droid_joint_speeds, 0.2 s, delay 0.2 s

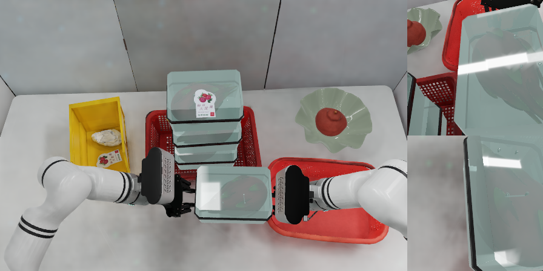R joints 14 94 -101 -119 -125 -87 132, 294 -151 155, 26 37 -89, 97 -8 24, 19. L joints -18 -111 98 107 126 84 -119, 304 36 155, 19 -60 -78, -97 -1 -23, 20. Camera -3 3 967, 50 0 -87, 0 -100 -1

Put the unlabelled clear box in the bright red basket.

[-0.21, -0.27, 0.41, 0.40, 0.30, 0.00, -0.61, 0.70, -0.89, -0.11, 0.44, -0.56, 0.24, -0.37, -0.73, 0.68]
